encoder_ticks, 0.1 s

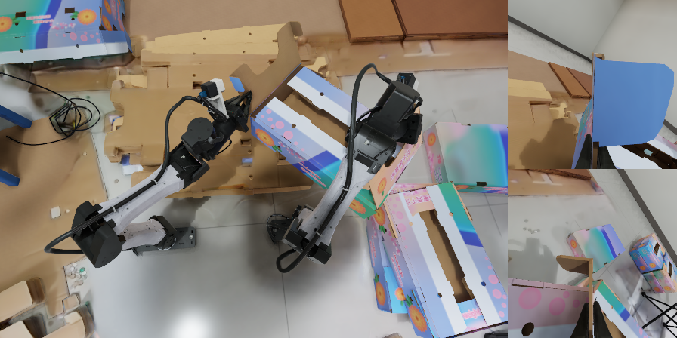R joints -38 63 94 -63 27 -28, 169 -456 420, 32 -82 -47, -55 -57 61, 3. L joints -49 70 53 22 -9 -32, 298 -68 387, 77 -63 10, -57 -62 54, 3. Camera -151 -29 1017, 36 -6 -93, -8 -100 3
1620,2767,3114,1332,2358,1733,3,1491,2843,2654,2295,1943,1686,3

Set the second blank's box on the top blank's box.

1620,2774,3111,1334,2344,1736,0,1491,2845,2653,2295,1940,1685,0
